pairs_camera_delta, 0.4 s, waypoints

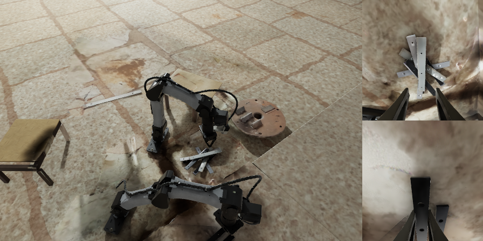R 181 430 960, 4 70 72, 60 56 -57, 21. L 144 116 1263, 10 78 62, 24 59 -77, 45. Camera 1112, 0 -69 -72

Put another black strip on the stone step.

R: position x=-2 y=+8 z=+6 rotation rx=+0.6 ry=-1.3 rz=+1.4 grip=-21 | L: position x=-1 y=+6 z=+4 rotation rx=+0.3 ry=-1.2 rz=+0.4 grip=-1
